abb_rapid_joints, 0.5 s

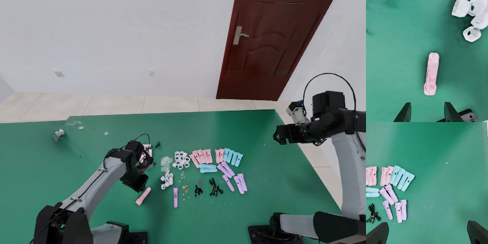R joints -13 76 99 -84 -7 -12, 272 -352 309, 49 0 -87, 1 -100 0, 92. L joints -14 74 52 -68 3 16, 192 251 90, -1 -6 -100, -51 -86 5, 40. Camera -93 70 807, 68 -3 -73, -5 -100 0
T_ROB_R: MoveAbsJ [-12.9,76.1,99.2,-84.4,-6.8,-12.2], vmax, fine, tool0;
T_ROB_R: g_MoveTo 92.2;
T_ROB_L: MoveAbsJ [-14.0,74.3,52.4,-67.6,3.3,16.4], vmax, fine, tool0;
T_ROB_L: g_MoveTo 39.8;

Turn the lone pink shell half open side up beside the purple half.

T_ROB_L: MoveAbsJ [-18.0,77.5,48.1,-61.5,2.0,15.1], vmax, fine, tool0;
T_ROB_L: g_MoveTo 39.7;
